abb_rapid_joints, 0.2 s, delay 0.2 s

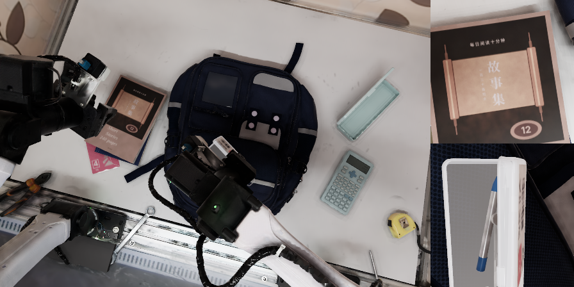R joints 64 101 79 -61 26 3, 216 -23 130, 46 -7 -89, 76 -49 43, 50. L joints 3 65 54 -52 11 20, 270 286 169, 46 -17 -87, -34 -94 1, 53. Camera 154 1 749, 16 4 -99, 24 -97 0
T_ROB_R: MoveAbsJ [64.3,100.6,78.5,-60.8,26.5,3.0], vmax, fine, tool0;
T_ROB_R: g_MoveTo 49.8;
T_ROB_L: MoveAbsJ [2.9,64.7,54.2,-52.5,11.4,20.0], vmax, fine, tool0;
T_ROB_L: g_MoveTo 53.3;

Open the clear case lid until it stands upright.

T_ROB_R: MoveAbsJ [65.0,102.5,75.4,-56.6,32.0,4.2], vmax, fine, tool0;
T_ROB_R: g_MoveTo 49.6;
T_ROB_L: g_MoveTo 53.7;
